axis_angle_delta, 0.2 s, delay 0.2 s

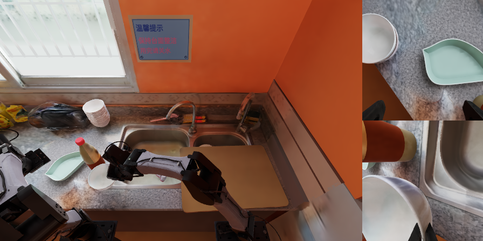R 199 229 109, 15 57 -81, 8 -82 -56, 5. L 187 542 192, 30 39 -87, 81 -59 2, 90. Camera -124 -66 818, 68 0 -73, 0 -100 0

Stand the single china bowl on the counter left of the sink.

right position: -2.6 6.0 -1.7; rotation: -0.34 -0.93 -0.14 2.2; gripper: 0.0
left position: 0.0 0.0 0.0; gripper: 9.0
